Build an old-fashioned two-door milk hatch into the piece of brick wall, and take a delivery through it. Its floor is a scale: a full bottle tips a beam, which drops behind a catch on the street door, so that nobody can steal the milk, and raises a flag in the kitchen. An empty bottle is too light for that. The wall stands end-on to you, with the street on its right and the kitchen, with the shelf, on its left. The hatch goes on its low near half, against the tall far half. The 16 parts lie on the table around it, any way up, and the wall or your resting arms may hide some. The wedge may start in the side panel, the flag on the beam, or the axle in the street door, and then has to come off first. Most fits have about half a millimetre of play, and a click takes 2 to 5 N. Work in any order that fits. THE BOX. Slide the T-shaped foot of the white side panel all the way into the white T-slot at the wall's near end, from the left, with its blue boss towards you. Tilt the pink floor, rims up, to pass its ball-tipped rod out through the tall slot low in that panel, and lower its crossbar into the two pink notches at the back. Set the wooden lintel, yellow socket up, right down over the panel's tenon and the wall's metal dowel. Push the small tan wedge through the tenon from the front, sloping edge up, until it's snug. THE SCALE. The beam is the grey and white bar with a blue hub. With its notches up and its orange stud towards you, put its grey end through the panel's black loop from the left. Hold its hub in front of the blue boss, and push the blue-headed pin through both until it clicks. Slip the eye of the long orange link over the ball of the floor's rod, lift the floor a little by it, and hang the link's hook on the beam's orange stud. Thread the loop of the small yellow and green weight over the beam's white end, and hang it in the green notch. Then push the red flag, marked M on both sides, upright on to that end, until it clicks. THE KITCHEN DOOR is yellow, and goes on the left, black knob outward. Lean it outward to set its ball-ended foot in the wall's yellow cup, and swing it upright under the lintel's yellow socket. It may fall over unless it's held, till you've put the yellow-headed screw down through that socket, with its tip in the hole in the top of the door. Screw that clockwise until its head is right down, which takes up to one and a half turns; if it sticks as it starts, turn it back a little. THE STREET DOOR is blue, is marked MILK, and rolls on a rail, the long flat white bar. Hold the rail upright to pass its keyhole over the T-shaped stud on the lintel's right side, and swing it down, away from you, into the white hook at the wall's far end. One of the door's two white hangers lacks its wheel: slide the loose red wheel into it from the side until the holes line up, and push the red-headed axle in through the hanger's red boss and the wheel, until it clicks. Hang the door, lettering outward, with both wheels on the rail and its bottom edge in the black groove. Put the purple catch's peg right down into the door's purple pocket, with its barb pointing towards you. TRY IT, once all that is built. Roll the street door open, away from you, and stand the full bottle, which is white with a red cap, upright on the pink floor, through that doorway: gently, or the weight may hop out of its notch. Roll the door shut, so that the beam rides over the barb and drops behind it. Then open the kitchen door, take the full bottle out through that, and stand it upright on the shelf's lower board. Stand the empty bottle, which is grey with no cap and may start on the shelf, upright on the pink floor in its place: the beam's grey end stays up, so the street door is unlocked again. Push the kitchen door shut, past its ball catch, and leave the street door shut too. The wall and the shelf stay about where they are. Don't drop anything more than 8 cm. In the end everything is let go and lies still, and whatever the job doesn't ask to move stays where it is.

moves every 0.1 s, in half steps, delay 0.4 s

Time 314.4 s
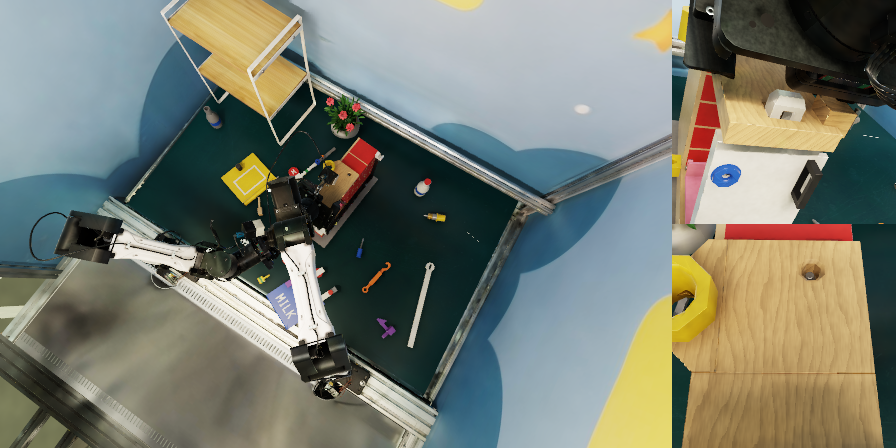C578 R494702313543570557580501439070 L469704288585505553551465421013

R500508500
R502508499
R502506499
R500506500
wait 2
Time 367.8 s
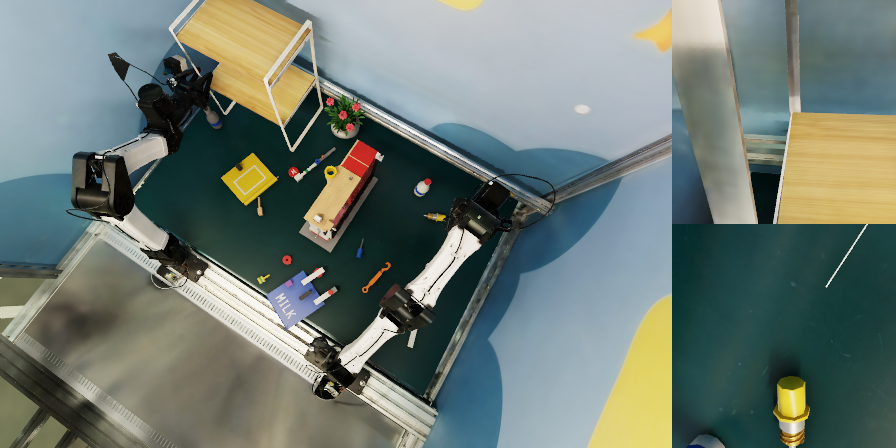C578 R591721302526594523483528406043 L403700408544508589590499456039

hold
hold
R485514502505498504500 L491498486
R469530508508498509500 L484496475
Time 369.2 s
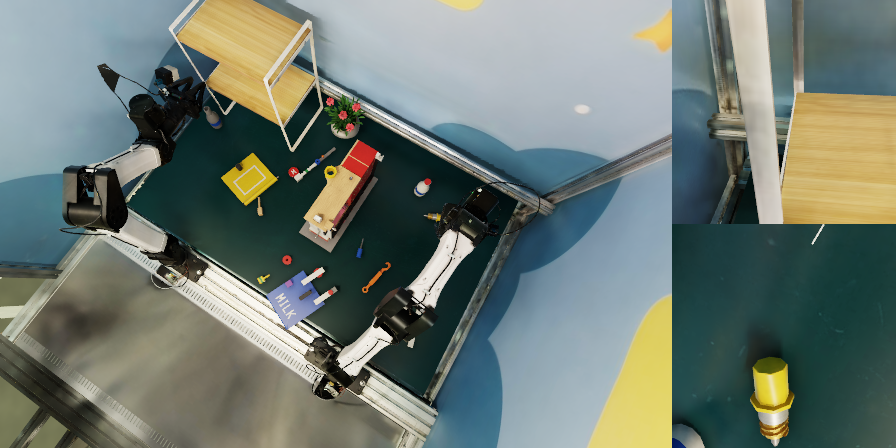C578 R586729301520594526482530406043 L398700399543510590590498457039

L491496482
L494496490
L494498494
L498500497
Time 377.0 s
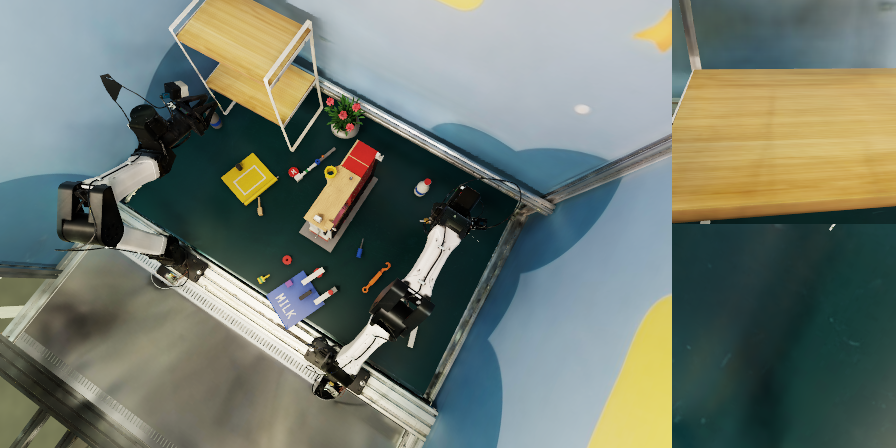C578 R583737304529593522493526404022 L410701384565514575576491436039

R486368526520490457490 L577496442489538490500
R493380530521490463490 L560496453490530492500
R488374534525490461490 L558496454490530492500
R483378532524492459490 L562498451490532492500
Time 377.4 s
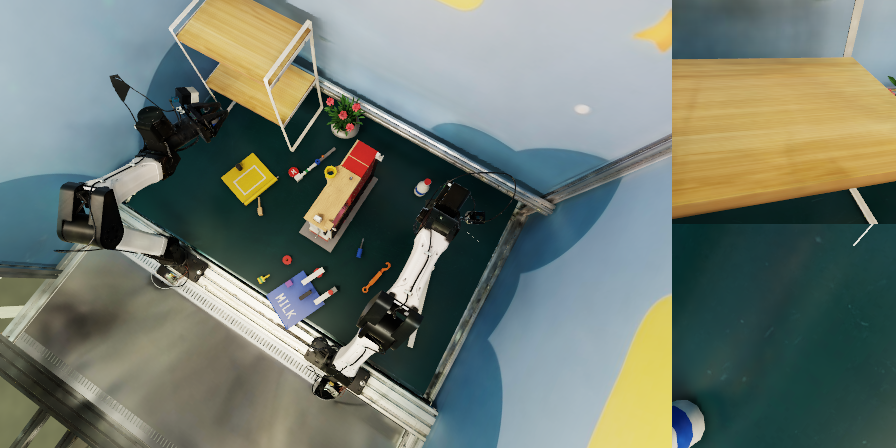C578 R579726304539588526501528404022 L418702379574515565567486427039

R473374529522492456490 L573498444490538492500
R481386533523492462490 L558498456491530494500
R474386538526494462490 L557500459491530494500
R467390538526494462490 L561502459489532493500
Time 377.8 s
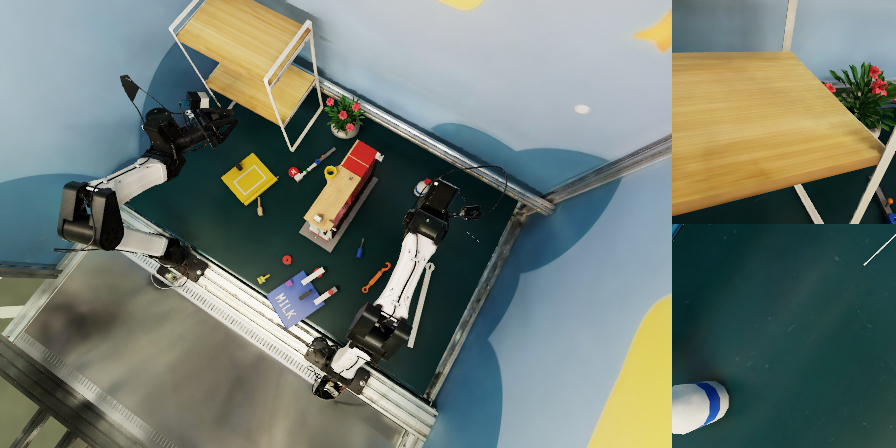C578 R574716304549582529510528405022 L427702373583514553555480419039

R454390539524494459490 L574502453487538491500
R464400537524494466490 L560498464491530494500
R461396539526494467490 L557492466495528492500
R460398537525496465490 L558488465495530492500
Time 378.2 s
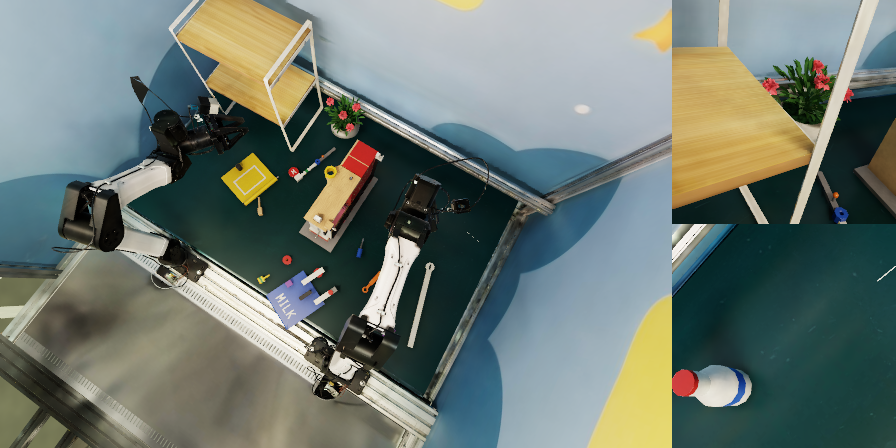C578 R567707306558574533519526406022 L436702365591513539541475412039

R448396538526496462490 L570488458494536490500
R459404536526496470490 L557488466496528490500
R454400536526494470490 L554488466496528490500
R455396533527496468490 L557488464496530490500
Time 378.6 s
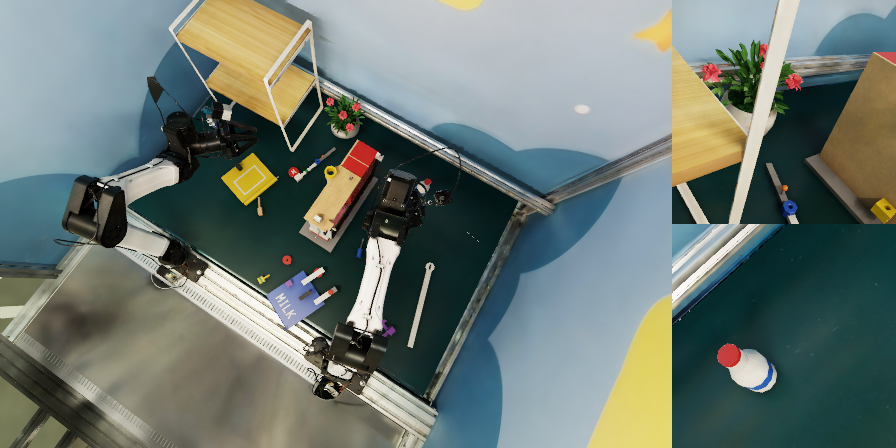C578 R558702309565567537528524407022 L444704359596513525528469409039

R444392535527494464490 L568488457494536490500
R455400531527496471490 L554488466495528492500
R451400531527494471490 L553490464495528492500
R452396528527496471490 L556488462495530492500
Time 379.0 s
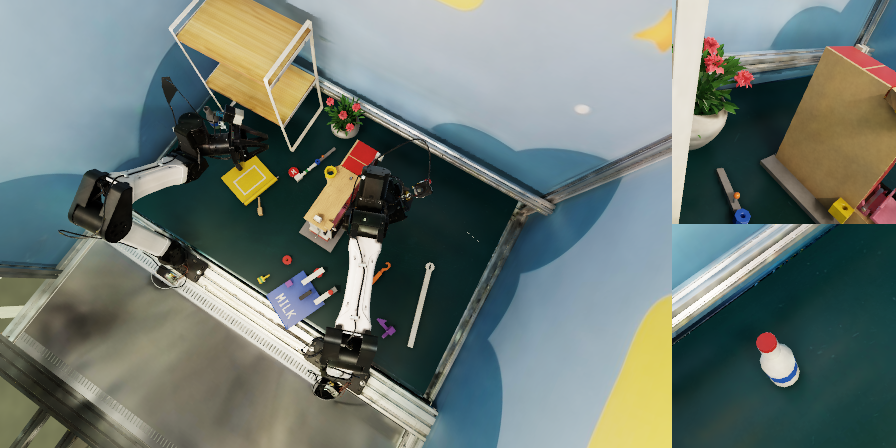C578 R548697312571558540535521409022 L452704353599511512515464408039

R442390532529496467490 L566490455494536490500
R452398528529496475490 L555492463495530492500
R448394530532496475490 L550494463495528492500
R449390532532496475490 L553494464496528493500
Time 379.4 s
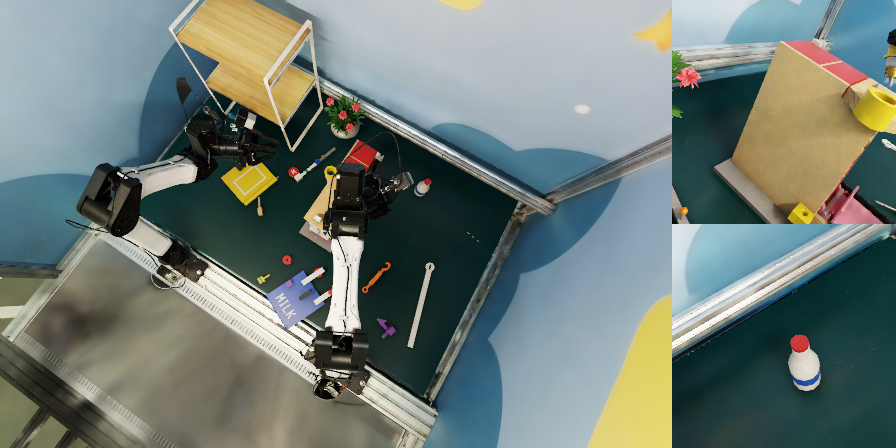C578 R539692316575549545543516411022 L460704348600508498501460408039

R438384537534494471490 L564496459495530492500
R446392534533494477490 L555498463496526493500
R437400535534494476490 L551502465496526493500
R434410535533494474490 L551502468497524495500
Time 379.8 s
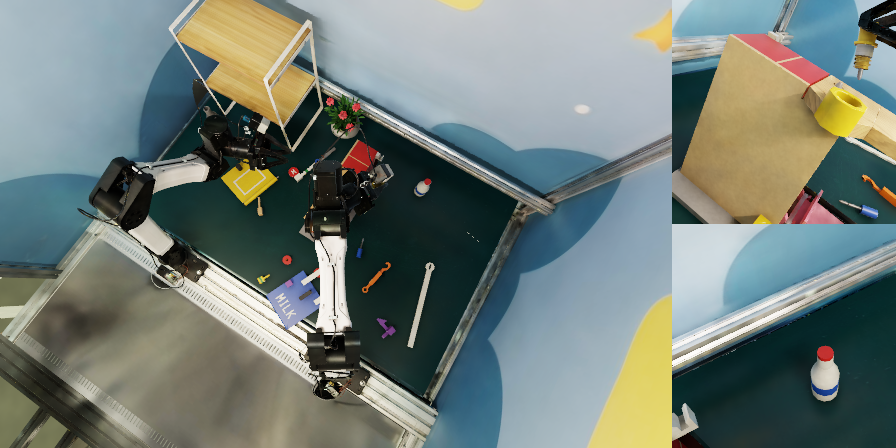C578 R529687319578539549549512414022 L468704342599505484488456411039

R433418536533494474490 L554502470497524495500
R424446534529492475490 L539502475497518495500
R429466531524492475490 L523502483498512497500
R450472525521494482490 L512500492501508497500
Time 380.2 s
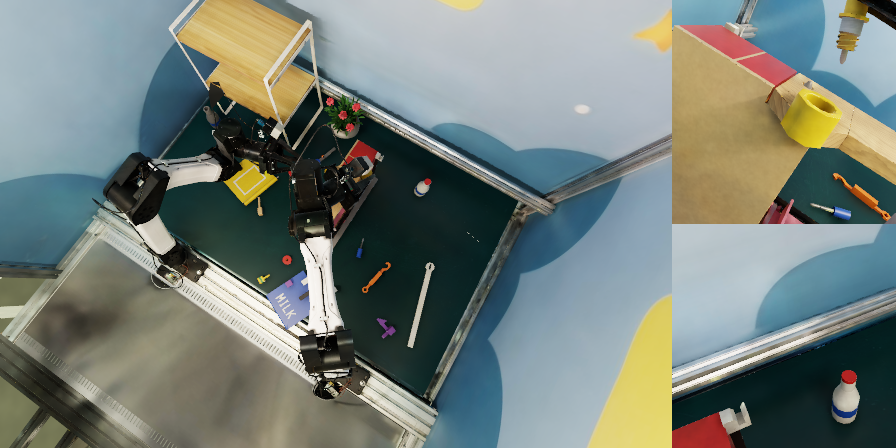C578 R521681322578529555555509417022 L475705338596502474478454414039

R456474523521494484490 L510498496501506497500
R462468519523496488490 L510500496
R465468515522496491490 L510500496
R466474517521496492490 L510502496
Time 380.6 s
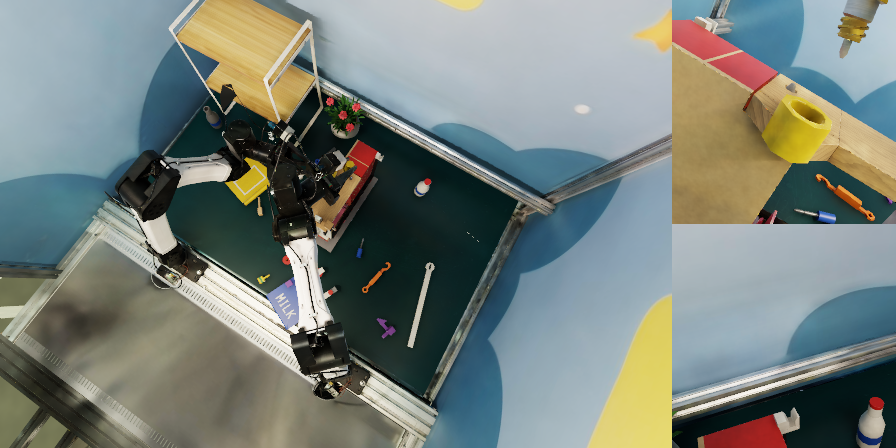C578 R509676325578515561561505421022 L480705334594500466470452417039

R471478514520496494490 L507502496
R475478513519496497490 L505500497
R477478512518496498490
R477478512516496499490
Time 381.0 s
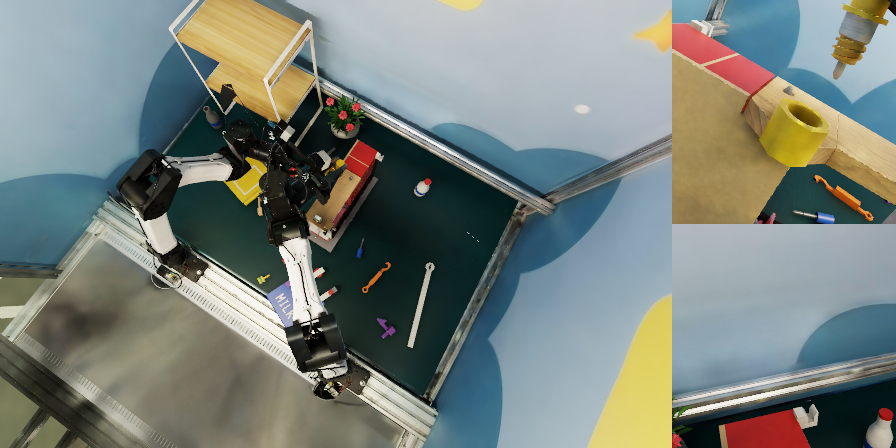C578 R503679327577507564564499423022 L481705334594499465468453417039

R477480512517496501490
R477486512516494499490
R480484513515494502490
R484482512515496502490
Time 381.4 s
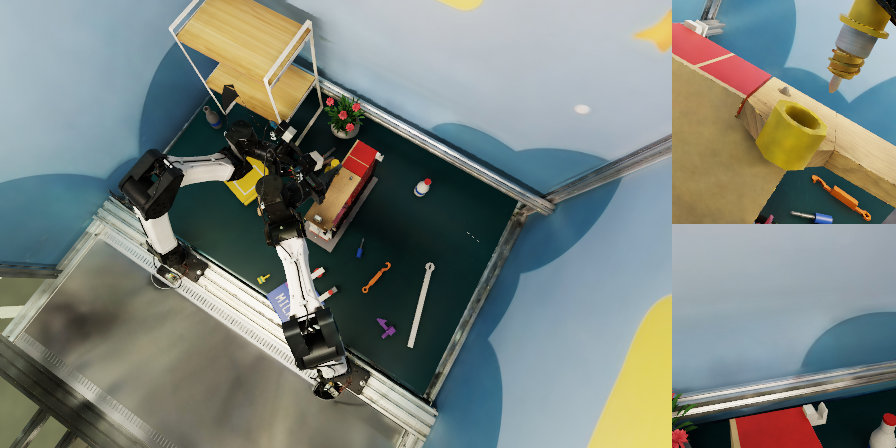C578 R501680328576504565565496424022 L482705334593499464467453418039

R489474512518496505490
R490472511518496505490
R490472511518496505490
R490472511518496505490
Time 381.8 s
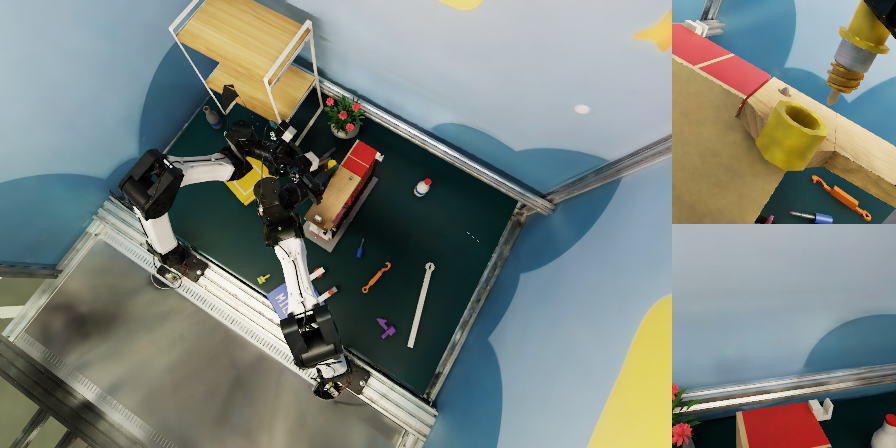C578 R498681328575502566566493425022 L482705334593499464467453418039

R489474509518496505490
R491476508515496505490
R493476507512498504490
R496480505509498504490
